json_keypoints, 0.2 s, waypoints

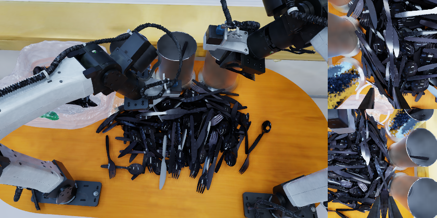R 285 -114 273, 21 52 -83, 97 0 25, 11. L 246 75 157, 31 -28 -91, -95 -7 -30, 25. Camera -97 -1 711, 48 5 -87, 7 -100 -2
{"right": {"points": [259.5, -176.7, 372.0, 270.2, -114.3, 269.0, 299.8, -114.4, 276.6]}, "left": {"points": [209.3, 109.2, 266.2, 225.0, 73.5, 150.6, 267.6, 76.7, 164.0]}}

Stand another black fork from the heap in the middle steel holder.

{"right": {"points": [285.5, -165.7, 390.0, 309.4, -91.6, 298.1, 328.6, -94.8, 302.7]}, "left": {"points": [186.0, 104.4, 251.1, 189.8, 86.6, 130.3, 233.6, 83.0, 140.7]}}
